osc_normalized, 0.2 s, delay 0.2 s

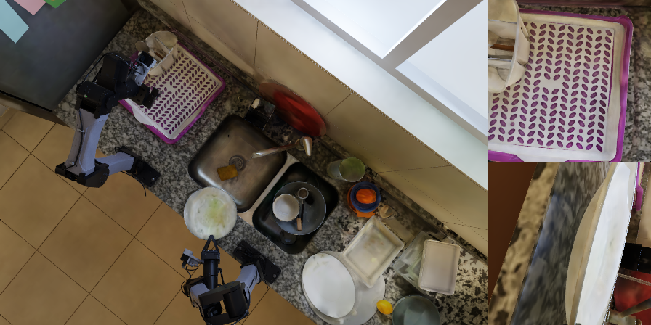R -36 -110 182, 71 58 -40, 32 25 91, 3. L 272 360 458, 49 1 -87, 4 -100 1, 92. Camera 208 -82 1473, 6 4 -100, 62 -79 0

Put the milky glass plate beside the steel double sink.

[0.002, -0.017, -0.029, -0.015, 0.022, -0.014, 1.00, 0.000, 0.000, 0.000, 0.000, 0.000, 0.000, -1.00]
